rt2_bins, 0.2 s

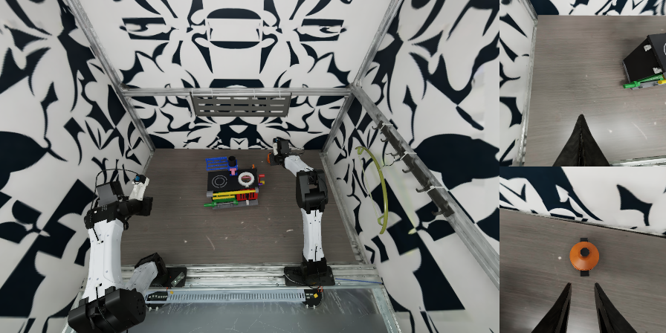R 595 -212 81, 66 12 -74, 19 -98 1, 32. L 240 354 210, 62 -6 -78, -10 -100 0, 0. Camera -129 -46 891, 63 -2 -77, -1 -100 1

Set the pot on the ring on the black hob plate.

0 128 128 122 128 129 128 170 128 128 128 128 128 128 255
